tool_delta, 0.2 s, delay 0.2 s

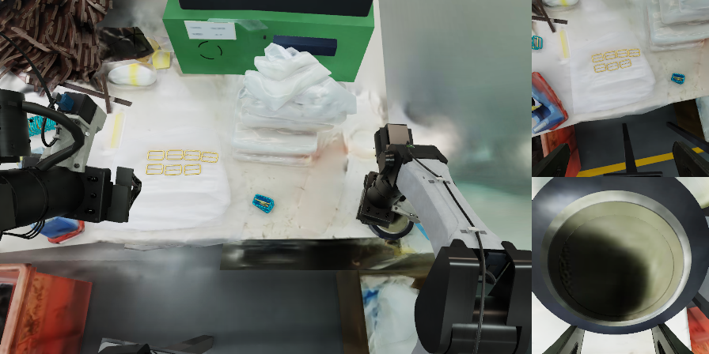R 238 722 226, 0 100 -2, -31 -2 -95, 61. L -231 433 176, 9 88 47, 99 -1 -17, 92. Camera 743, 0 92 39, 100 0 0

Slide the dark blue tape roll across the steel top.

R539507500499499506499 L500500500
